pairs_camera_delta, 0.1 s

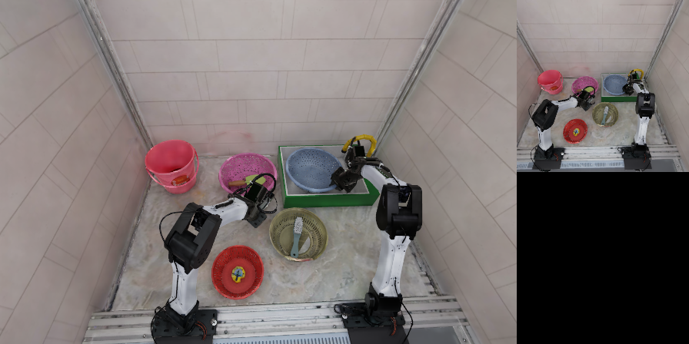R 335 61 1056, -32 35 88, -65 -76 7, 12. L -11 191 997, 16 32 94, -71 -62 33, 33. Camera 909, 1 -65 -76

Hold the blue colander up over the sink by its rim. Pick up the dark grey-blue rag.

R: position x=+1 y=-5 z=-8 rotation rx=-0.3 ry=+0.1 rz=+0.4 grip=-12 | L: grip=-33
